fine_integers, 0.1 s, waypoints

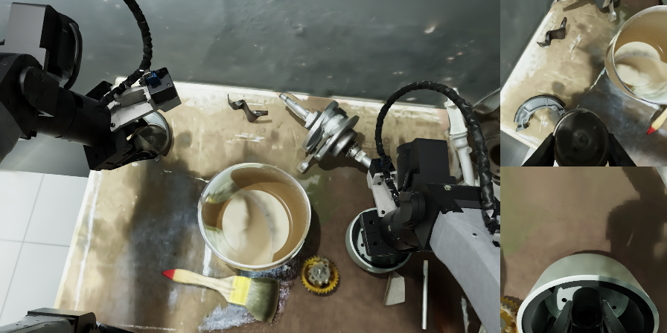R 268 -187 38, 7 3 -100, 33 -94 0, 29. L 298 198 178, 28 -40 -87, -82 -57 0, 48. Camera 93 -5 700, 35 8 -93, 22 -97 0
26750,-18724,3834,-30795,-5310,-1138,2860,29803,19792,17777,25117,-13053,6531,4795

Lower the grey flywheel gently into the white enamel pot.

25998,-17958,9678,-31029,-3735,-868,0,29788,19744,17715,25059,-13108,6468,293
